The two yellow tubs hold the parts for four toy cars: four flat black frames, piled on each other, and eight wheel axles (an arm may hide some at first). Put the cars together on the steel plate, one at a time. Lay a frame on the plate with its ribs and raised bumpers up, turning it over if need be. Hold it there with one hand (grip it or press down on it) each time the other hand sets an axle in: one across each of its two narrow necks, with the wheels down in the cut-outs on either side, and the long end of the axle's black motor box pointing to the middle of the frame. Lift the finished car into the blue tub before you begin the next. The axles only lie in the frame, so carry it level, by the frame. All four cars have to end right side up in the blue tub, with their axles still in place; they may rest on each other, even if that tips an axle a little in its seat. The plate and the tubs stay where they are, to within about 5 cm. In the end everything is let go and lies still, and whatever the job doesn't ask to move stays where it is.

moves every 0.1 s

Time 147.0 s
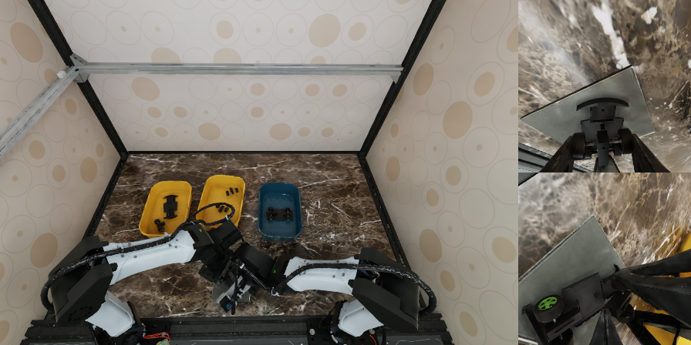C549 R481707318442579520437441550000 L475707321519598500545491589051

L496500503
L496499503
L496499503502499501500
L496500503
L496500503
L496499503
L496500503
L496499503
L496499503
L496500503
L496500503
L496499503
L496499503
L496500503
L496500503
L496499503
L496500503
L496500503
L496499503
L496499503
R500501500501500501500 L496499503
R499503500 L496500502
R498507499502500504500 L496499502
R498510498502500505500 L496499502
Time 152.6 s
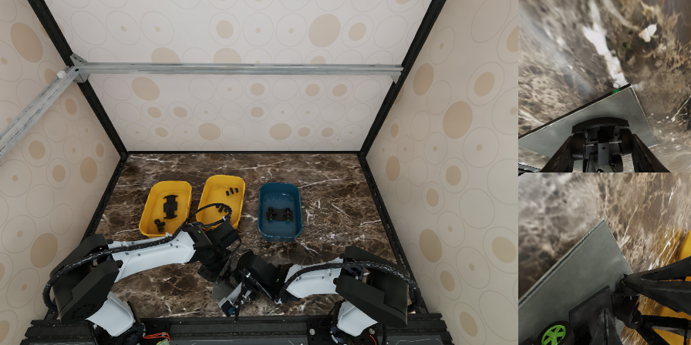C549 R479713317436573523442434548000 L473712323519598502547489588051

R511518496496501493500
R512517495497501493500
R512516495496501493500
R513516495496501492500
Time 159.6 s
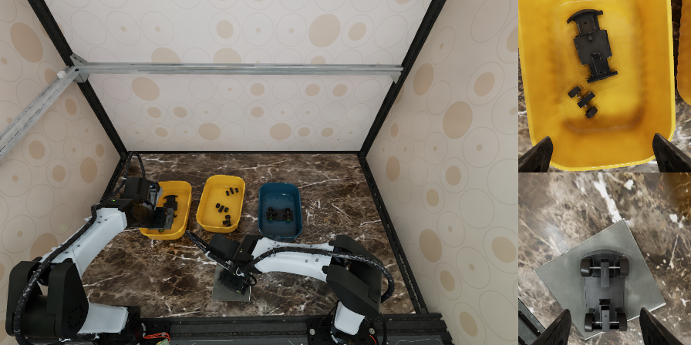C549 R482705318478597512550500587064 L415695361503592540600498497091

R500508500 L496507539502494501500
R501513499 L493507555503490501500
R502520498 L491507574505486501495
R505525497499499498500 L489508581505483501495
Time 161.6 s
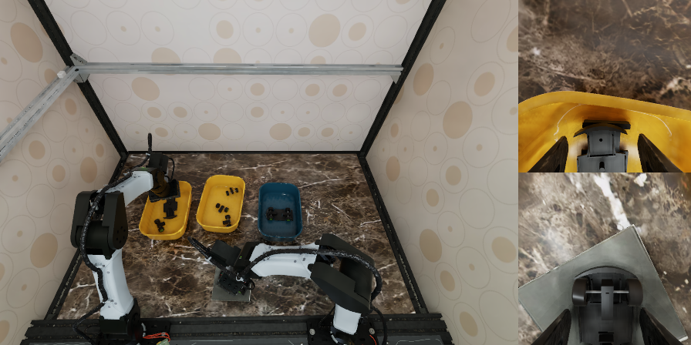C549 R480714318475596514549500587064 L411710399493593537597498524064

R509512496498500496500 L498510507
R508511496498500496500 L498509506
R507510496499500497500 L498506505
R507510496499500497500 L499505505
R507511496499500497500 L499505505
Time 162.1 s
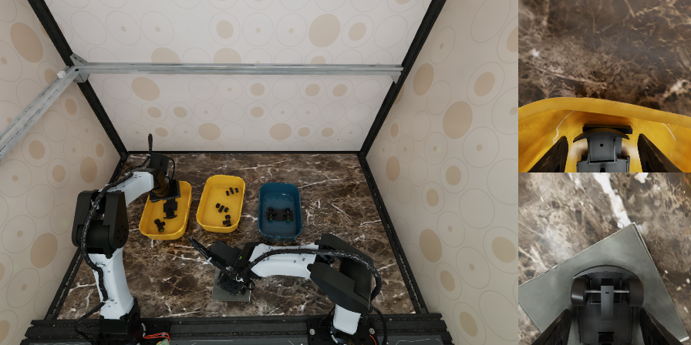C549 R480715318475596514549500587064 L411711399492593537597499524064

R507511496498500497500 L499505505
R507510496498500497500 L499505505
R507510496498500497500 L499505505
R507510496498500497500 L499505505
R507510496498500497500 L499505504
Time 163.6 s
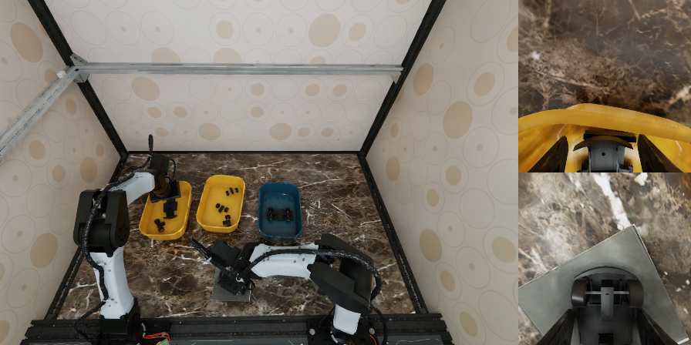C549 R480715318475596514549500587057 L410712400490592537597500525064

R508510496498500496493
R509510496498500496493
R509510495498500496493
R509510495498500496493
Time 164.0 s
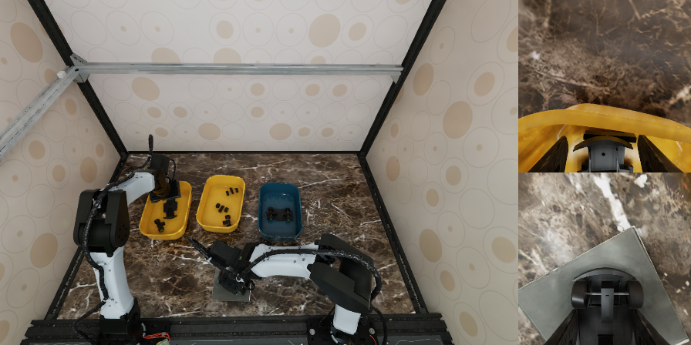C549 R479715319474596514549500587050 L410712400490592537597500525064

R509510495498500496493
R509510495498500496495
R509510495498500496495
R509510495498500496506
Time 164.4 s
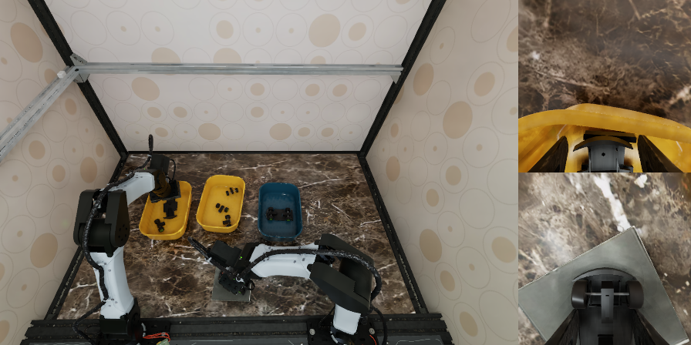C549 R479715319474596514549500587049 L410712400490592537597500525064

R509510495498500496500
R509510495498500496500
R509510495498500496500
R509507495498500496500
R509504495498500496500
R509496495498500496500
R510487495498500496500
R510470495498500496500
R509454495498500496500
R507442503499499499500
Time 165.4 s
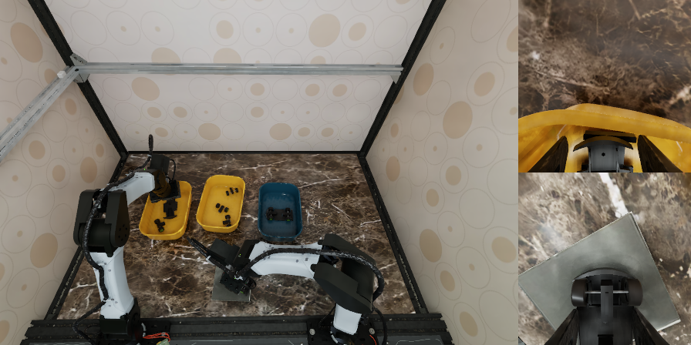C549 R482710318480597512549499587049 L410712400490592537597500525064

R506437510500498502500
R516449523500495501500
R525462534500493500500
R531475544500491499500
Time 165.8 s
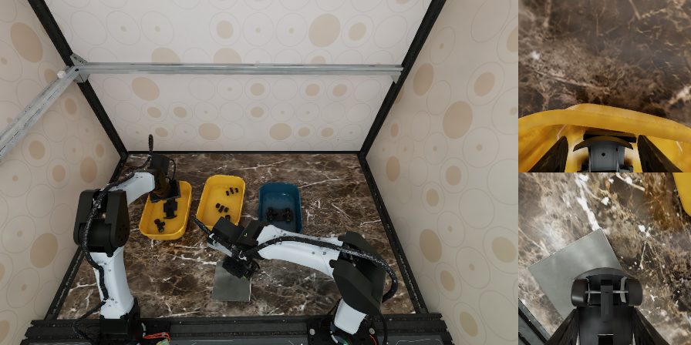C549 R485698327479597512547499588049 L410712400490592537597500525064

R531481547500488500500
R529482551501484502500
R527484554501482503500
R527489556501481502500
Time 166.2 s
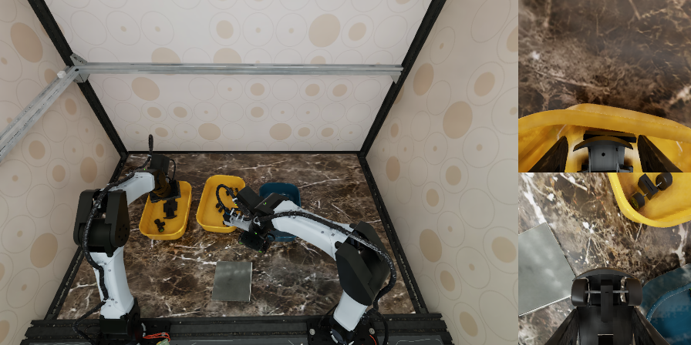C549 R496695346478597512540498592049 L410712400490592537597500525064

R527492556500480501500
R527492554499480501500
R527491554499480502500
R527490550499481502500
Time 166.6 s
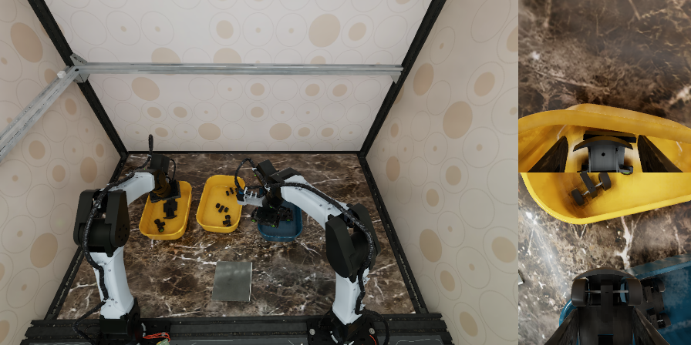C549 R506695367476597509528497596049 L410712400490592537597500525064

R526491545499481502500
R526492543498482501500
R527493544497482501500
R524500537497484501500
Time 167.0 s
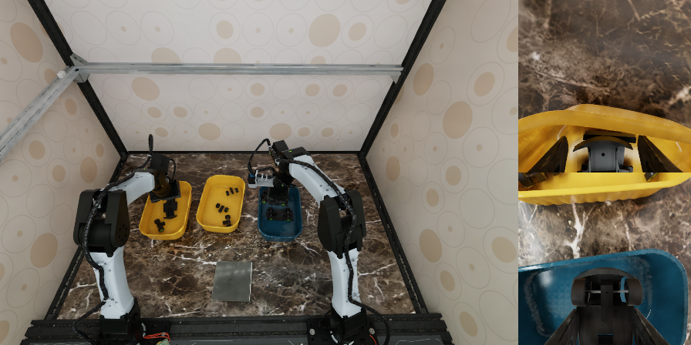C549 R515694387475596509514495599049 L410712400490592537597500525064

R522508527496486501500
R514518509494489501500
R506524501495492502500
R500522495496494502500
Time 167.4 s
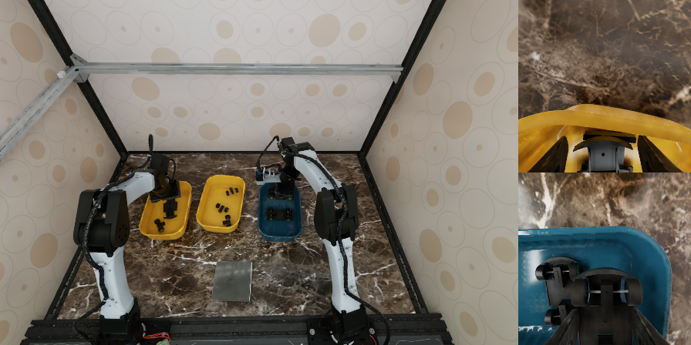C549 R521701394476597504506497600049 L410712400490592537597500525064

R498519495497496503500
R498514497498498503500
R498511498498499503500
R498507497498499503500
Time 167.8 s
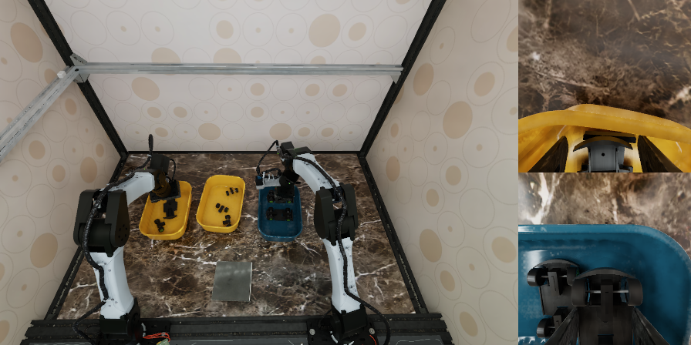C549 R520705394475597503503497600049 L410712400490592537597500525064

R498503497498500502500
R499502496497500502500
R499501495497500502500
R500501495497500502500
R500501495497500502500
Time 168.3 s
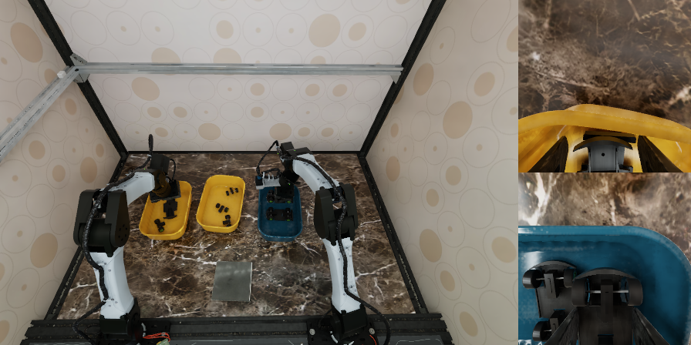C549 R520706394475597504503497600049 L410712400490592538597500525064

R500501495497500502500
R499501494497500502500
R499501494497500502500
R500501494497500502500
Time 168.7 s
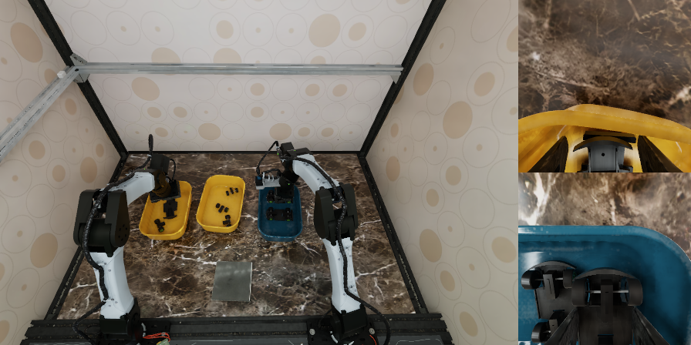C549 R520706394475597504503497600049 L410712400490592538597500525064

R500500495497500502500
R500499495497500502500
R499499495497500502500
R499499495497500502500
R500499495497500502500
R500499495497500502500
R500499495497500502500
R499499495497500502500
R500499495497500502500
R500499495497500502500
R500499495497500502500
R499499495497500502500
R499499495497500502500
R499499495497500502500
R500499495497500501500
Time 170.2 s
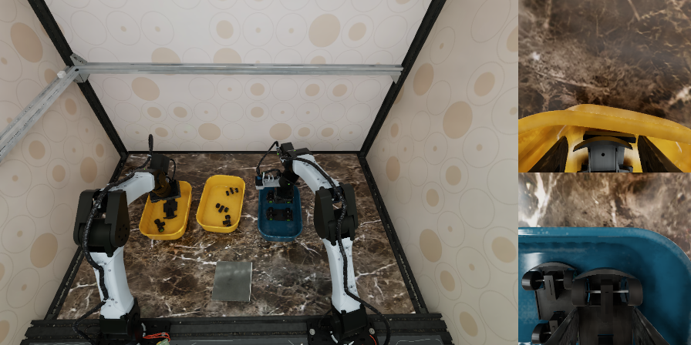C549 R520706394474597504503497600049 L410712400490592538597500525064

R500499495497500501500
R500502495497500501500
R500504495497500501500
R501509496497500501500
R501513496497500501500
R501518497497500501500
R500520497
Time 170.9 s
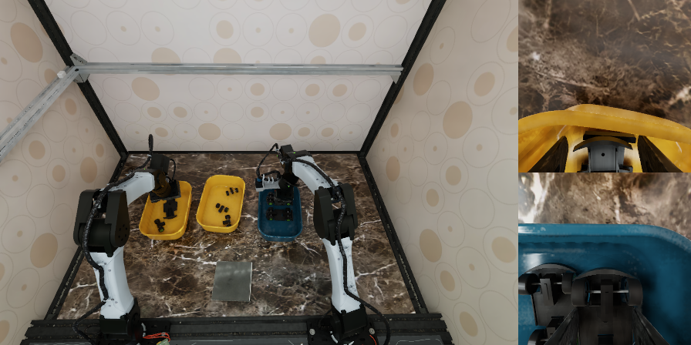C549 R520710394474597503503498600049 L410712400490592538597500525064

R500518498
R500514499
R500510499
R500507499
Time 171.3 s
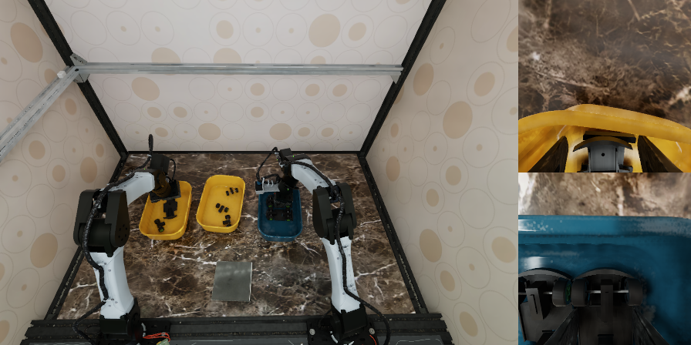C549 R520714394474597503503498600049 L410712400490592538597500525064

R500505498
R500503498
R501502497
R501502497
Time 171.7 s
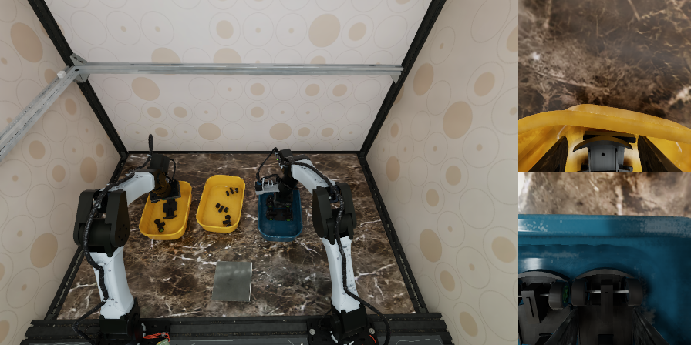C549 R520714394474597503503498600049 L410712400490592538597500525064

R501502496498500501514
R501502496498501501510
R501502496498501501505 L500501500
R501502495497501501500
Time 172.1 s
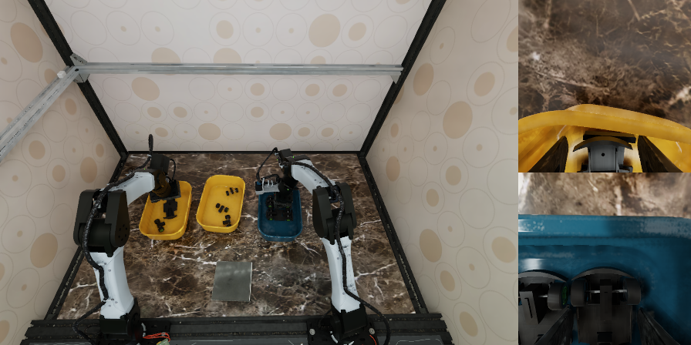C549 R520714394474597503503497600059 L410712400490592538597500525064

R501500496
R501499496
R501495496 L500501500500500500495
R501491496 L500501500500500500495
R501484496 L500501500500500500493
R501478497 L500501500500500500493
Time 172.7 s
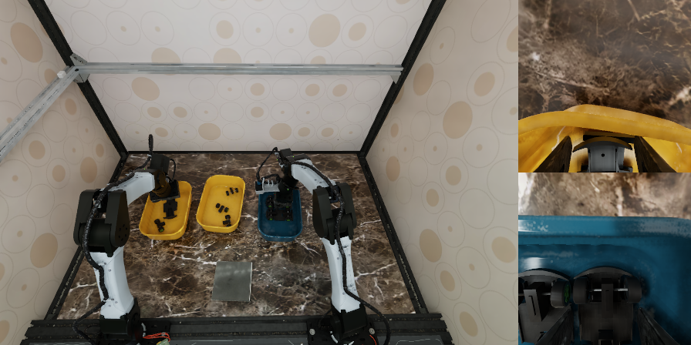C549 R520713394474597503503498600059 L410712400490592538597500525056

R501468497 L500501500500500500493
R501462496 L499500499499500500493
R498455495 L500500499499500500493
R496450493498502502500 L500500499499500500493
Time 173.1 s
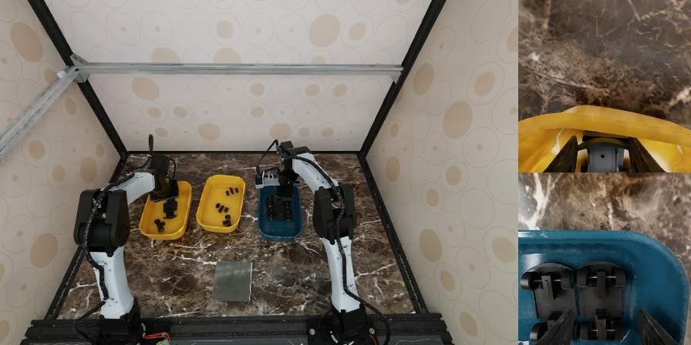C549 R519704396474596504503497600059 L410712400490592538597500525045

R482455491497505504500 L500495499499500500493
R470464488495509506500 L500490499499500500493
R450476487494513509500 L500479498499500500493
R435486487494516512500 L500471496499500500495
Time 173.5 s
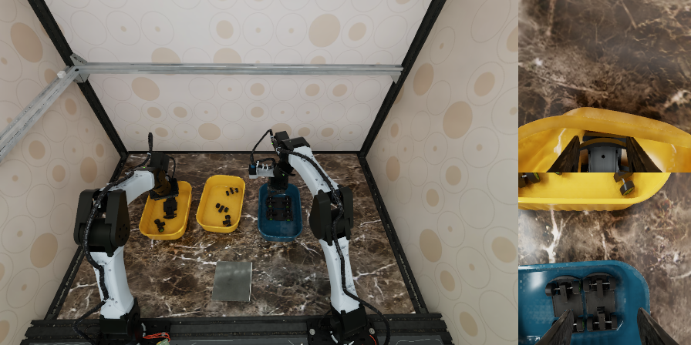C549 R513693396470595507508495600059 L410711401490592538597500525043

R424494489493519514495 L500457494499500500495
R419497495494522516495 L500443493499500500506
R416497501495524517493 L504435489500501500500
R414494505497526518493 L508432483501503500500
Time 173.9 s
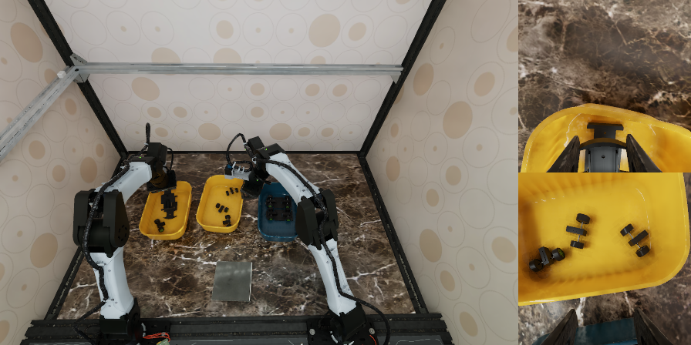C549 R486695391460591508525503597052 L410699402490592538597500525043

R421495507498525517493 L519444468500508500500
R429498507498523516493 L532458457499512500500
R448506508498518512493 L549476445498519500500
R464512509498515509493 L558491436497523500500
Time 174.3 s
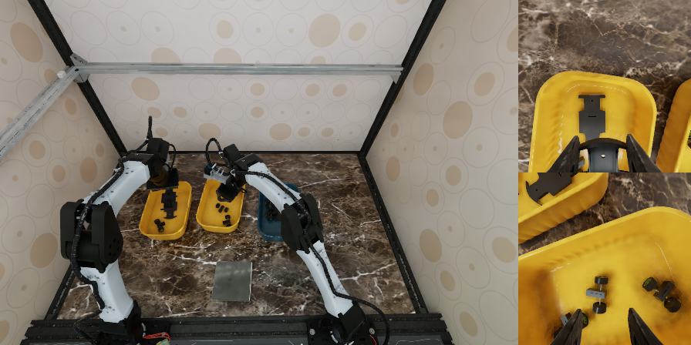C549 R465699389453587512541510591042 L420688392494592539599500515043

R479515509499511506493 L559498435497524500500
R488516509501508504495 L557497442500524499500
R492514506501505502500 L557494446502524498500
R494510505502503502500 L559493445503525497500
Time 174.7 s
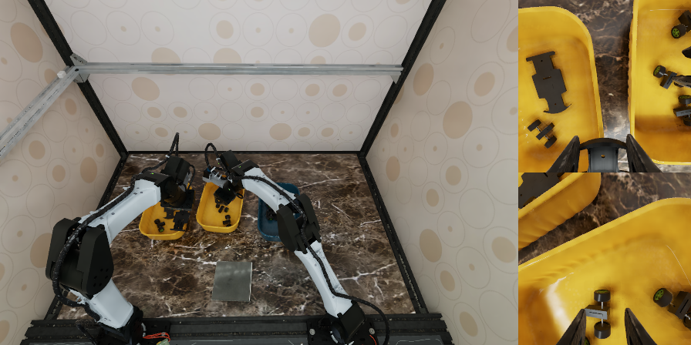C549 R463705390452587513546513588036 L439690373502593536599502490043

R493501505503502502500 L561494443503525497500
R494499504502502502500 L562496441502525497500
R494495504502502502500 L558497443502523497500
R494495504502502502500 L554498446502522497500
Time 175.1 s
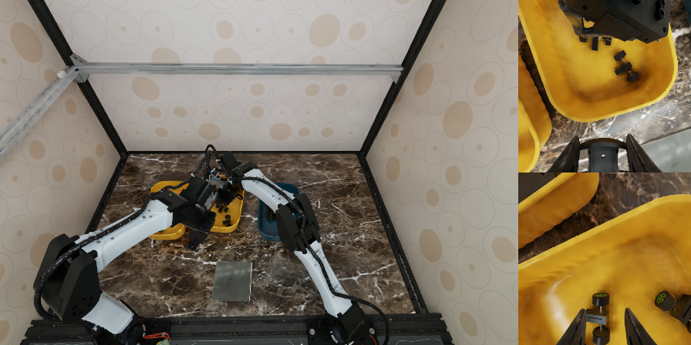C549 R463706390452586514547513588036 L459690355513593535593501462043

R495495504502502502500 L552499445501521497500
R495495504502501502500 L553498444501521497500
R495495503502501502500 L552500444501520498500
R495495503 L550502446501519498500
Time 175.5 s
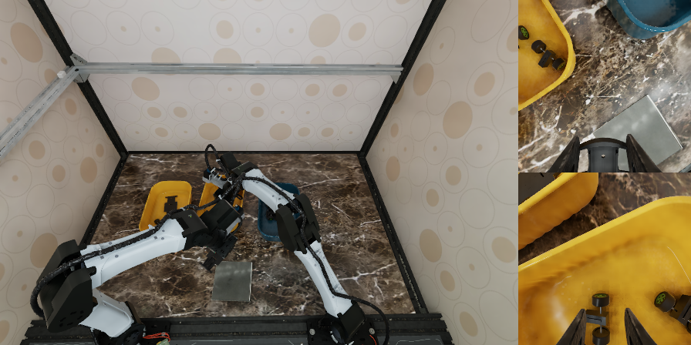C549 R462706390451586514547512587036 L479691337523593530579500439043

R495495503 L538511457501514498500
R495495503 L529521467501510499500
R495495503 L515534481500505500500
R495495503 L506540491
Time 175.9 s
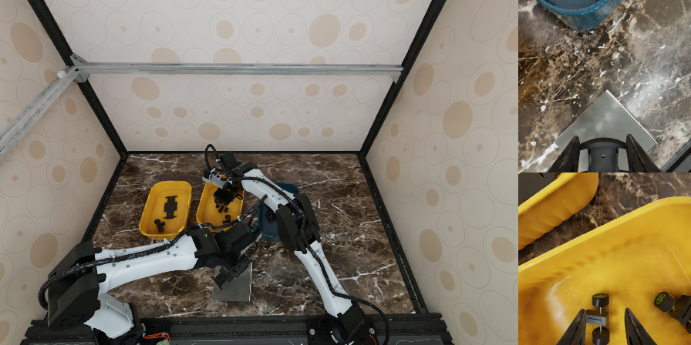C549 R462706390451586514547512587036 L488698327527592527571500430043

R495495503 L501535497
R495495503 L502527500
R495495503 L503516500
R496496502 L503510500
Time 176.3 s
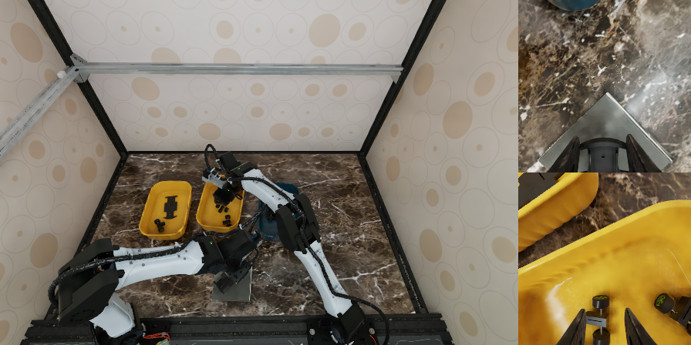C549 R462706390451586514547512587036 L489706327527592527571500430043

R497496502 L500506499
R498496502 L499505498
R498496502 L497505497
R498497502 L496505496
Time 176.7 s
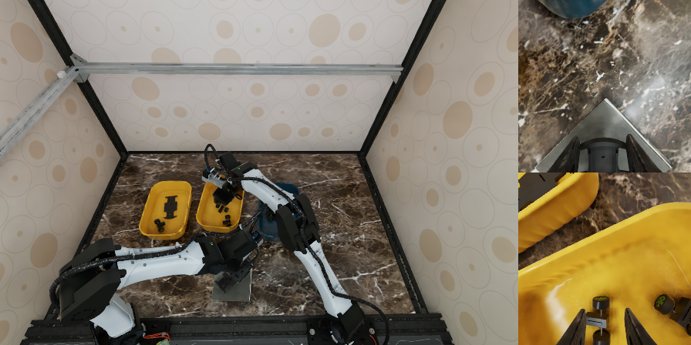C549 R462706390451586515547512587036 L490706328529591528571499430043

R498497502 L495505496
R498497502 L495505495
R498497502 L495505495
R498497502 L494505495
R498497502 L494505495
R498497502 L494505495
R498497502 L495505495
R498497502 L495504496
R498497502 L496503496
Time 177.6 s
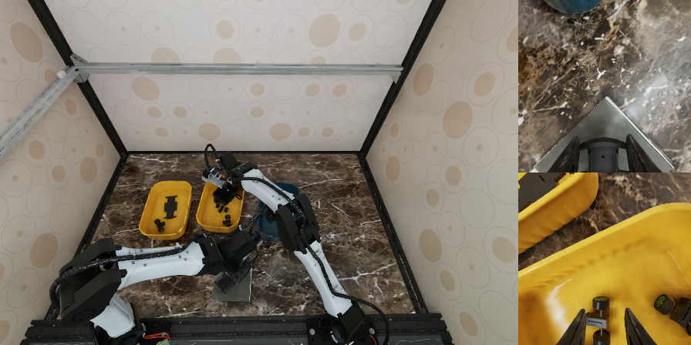C549 R462706391451586515547512587036 L489707327528592528571499430043

R498497501 L497502497
R498497501 L497502497
R499497501 L497502497
R499497501 L497502497
